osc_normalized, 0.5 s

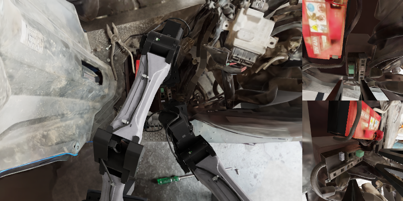R 373 61 70, 69 21 -70, 66 22 72, 0. L 427 103 85, -10 -3 -100, 25 -97 0, 29. Camera 259 76 774, 15 8 -98, 13 -99 -6

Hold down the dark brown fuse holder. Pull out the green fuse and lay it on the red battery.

[0.019, 0.008, -0.022, 0.001, 0.004, -0.001, 1.00, -0.004, -0.004, -0.012, -0.002, -0.014, 0.000, 0.38]
